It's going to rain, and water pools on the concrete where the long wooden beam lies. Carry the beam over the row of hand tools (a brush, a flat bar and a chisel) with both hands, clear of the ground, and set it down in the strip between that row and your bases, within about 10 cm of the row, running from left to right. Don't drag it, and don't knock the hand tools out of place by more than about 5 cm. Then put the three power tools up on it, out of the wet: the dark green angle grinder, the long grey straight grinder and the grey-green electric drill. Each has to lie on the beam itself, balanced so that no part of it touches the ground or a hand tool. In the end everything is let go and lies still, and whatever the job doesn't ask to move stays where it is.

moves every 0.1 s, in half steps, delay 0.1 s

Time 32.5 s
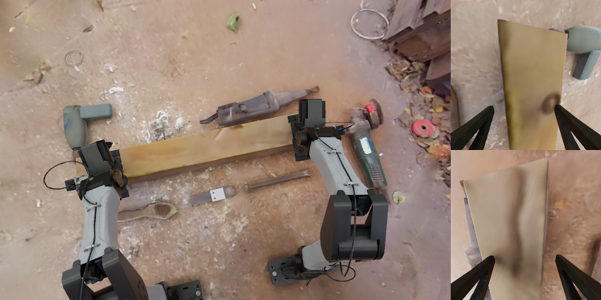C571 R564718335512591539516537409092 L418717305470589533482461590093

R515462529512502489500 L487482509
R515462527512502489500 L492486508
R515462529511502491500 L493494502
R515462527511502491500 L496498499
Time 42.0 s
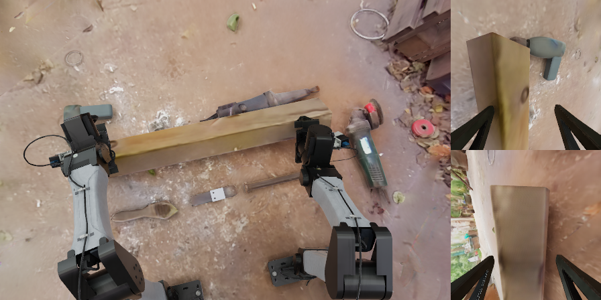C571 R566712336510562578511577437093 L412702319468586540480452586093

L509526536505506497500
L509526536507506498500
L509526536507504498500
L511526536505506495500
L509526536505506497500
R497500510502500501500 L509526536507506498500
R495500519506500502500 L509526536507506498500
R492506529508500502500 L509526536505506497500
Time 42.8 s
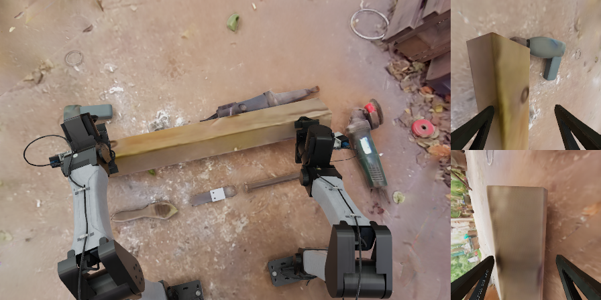C571 R566713336510562578511577437093 L412702319468586540480452586093

R490510535510500503500 L509526536505506497500
R487516540510500503500 L509526536507506498500
R484518541512500503500 L509526536507506498500
R483516539512500503500 L509526536505504495500
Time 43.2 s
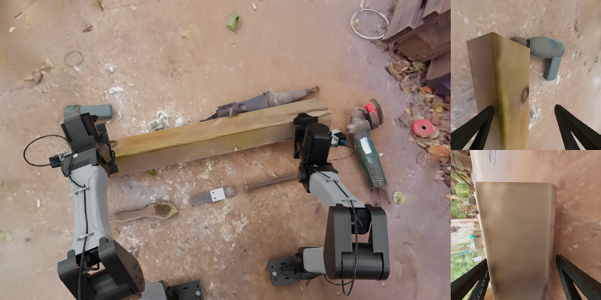C571 R566717341510558581509580441093 L412702319468586540480452586093

R481512538510498503500 L509526534505504495500
R482504526506498500500 L509526536507506498500
R484496518 L509526536507506498500
R486492513502498499460 L509526536505506497500
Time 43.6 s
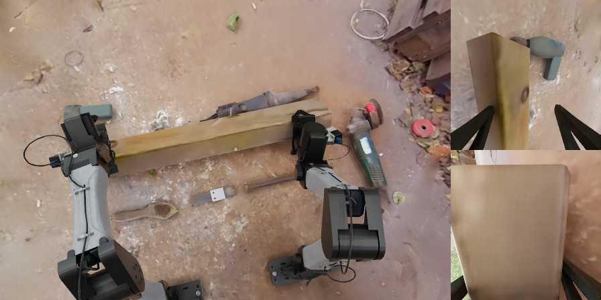C571 R566720345509555583508583444093 L412702319468586540480452586093

R488492513502498499460 L509526534505506497500
R488500505500498500460 L509526536507506498500
R488500505500498500460 L509526536507506498500
R488500505498498499460 L509526534505506497500
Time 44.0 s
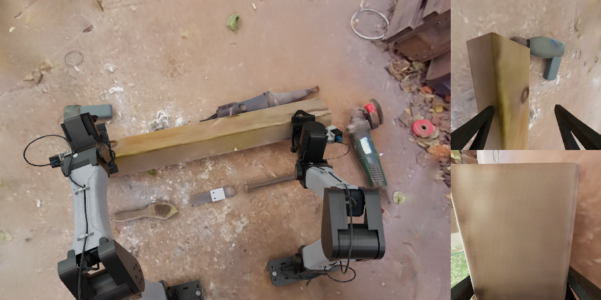C571 R565719346509554584508583445081 L412702319468586540480452586093

R488500505 L509526534505506495500
R488500505 L509526536507504496500
R488500505 L511520522507504498500
R488500505 L513514506507504498500
R488500505 L514506481506504500500
R488500505 L518496459508504502500
R488500505 L523504440510504503500
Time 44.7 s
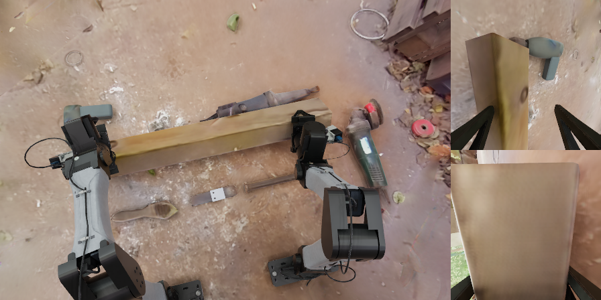C571 R565719346509554584508583445081 L413702319467584543481450584093

R488500505 L523508425512504503500
R488500505 L521520431516504502500
R488500505 L522534444514506502500
R488500505 L523542455510506501500
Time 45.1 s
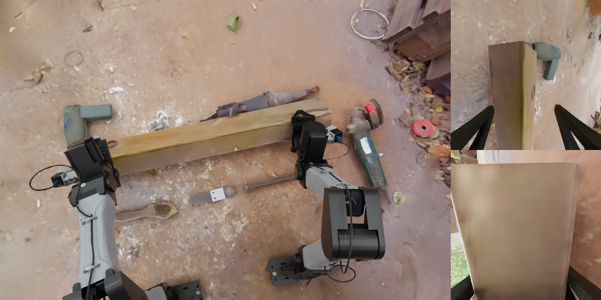C571 R565719346509554584508583445081 L414702310463579549481442579093

R488500505 L521534469504508499500
R488500505 L518528480508508500500
R488500505 L515524490516508502500
R488500505 L516530486516508500500
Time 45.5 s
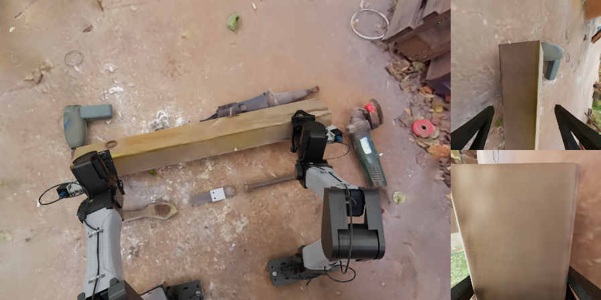C571 R565719346509554584508583445081 L415706306462574555482435574093

R488500505 L519532483513508499500
R488500505 L519526485509508498500
R488500505 L516520494509506498500
R488500505 L514516502512506501500
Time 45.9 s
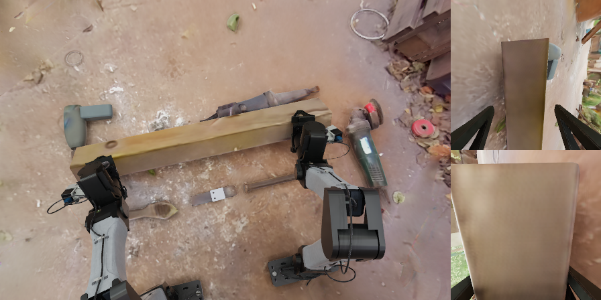C571 R565719346509554584508583445081 L415710305461569561484429569093

R488500505 L513518504515506500500
R488500505 L516526496507506498500
R488500505 L517528492502506494500
R488500505 L517526490497504495500
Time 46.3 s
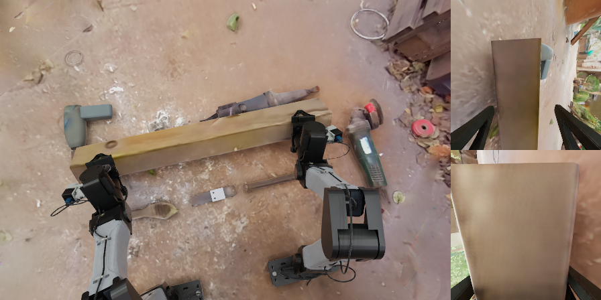C571 R565719346509554584508583445081 L415709306459562567487423563093

R488500505 L517526490497504495500
R488500505 L515526490497504495500
R488500505 L515526490497504495500
R488500505 L514518494497504495500
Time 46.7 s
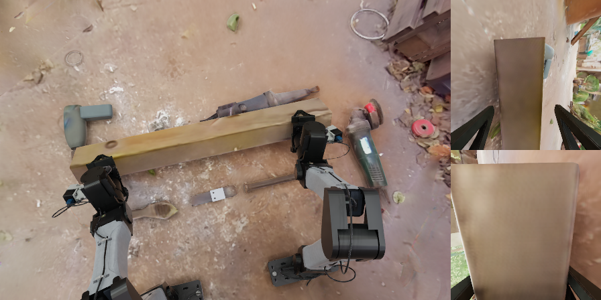C571 R565719346509554584508583445081 L415710306459562567486423563093

R488500505 L509510498
R488500505 L506504502
R488500505 L504504501
R488500505 L504502501
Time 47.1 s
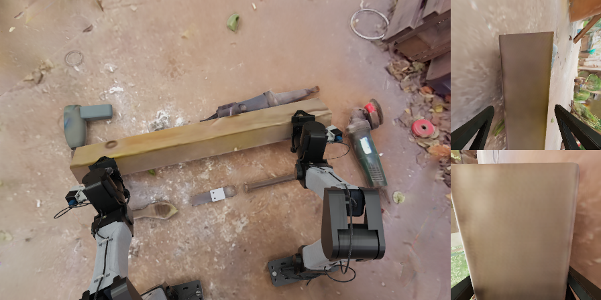C571 R565719346509554584508583445081 L416712305461563567486424563093

R488500505
R488500505
R488500505
R488500505
R488500505 L498506508502500501500
R488500505 L496510513506500502500
R488500505 L494520521506500502500
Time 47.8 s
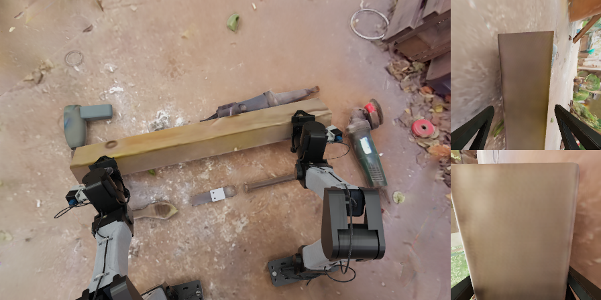C571 R565719346509554584508583445081 L416712305461563568486424563093

R488500505 L495524526506500502500
R488500505 L495528532506500500500
R488500505 L498528535508500500500
R488500505 L498526535508500500500
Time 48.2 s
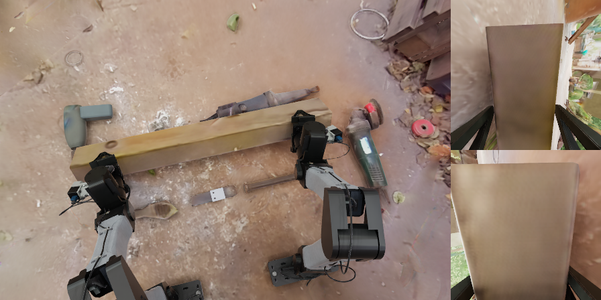C571 R565719346509554584508583445081 L414716311460558571487420558093

R488500505 L499522533508500502500
R488500505 L500512523
R488500505 L501502513
R488500505 L499490510501500502460
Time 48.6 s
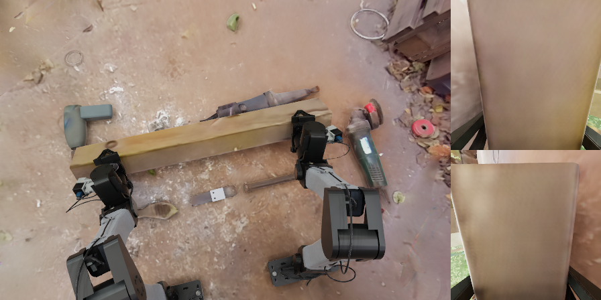C571 R565719346509554584508583445081 L414721314460556573487418556093

R488500505 L497488510501500502460
R488500505 L499496504500500500460
R488500505 L499496504500500500460
R488500505 L499496504500500500460
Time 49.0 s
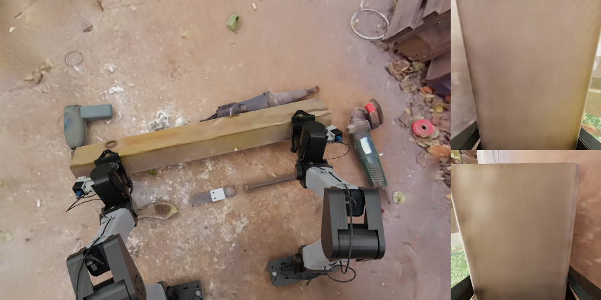C571 R565719346509554584508583445081 L414720315460555574487417555078

R488500505 L499496504
R488500505 L499496504
R490464520511500499490 L493460517509498505490
R492430535521500498490 L485422531520498510490
R493390548534500499490 L478382542531498515490
R493348560544500498490 L471340552540496520490
R494352559544500500490 L473342551540496520490
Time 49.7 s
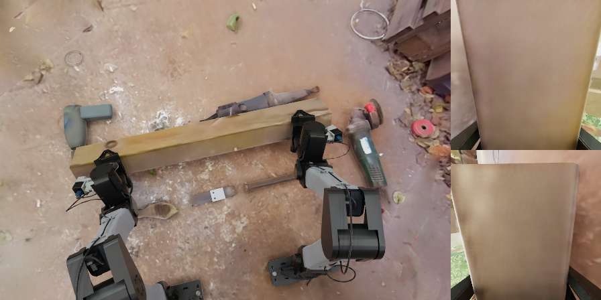C571 R565719346510554583508583445081 L414720315460555573487417555078

R494354557544500500490 L474346549540498520490
R494354557544500500490 L474348549540498520490
R494354557544500498490 L474348549540496520490
R494354557546500498490 L474348549540496520490
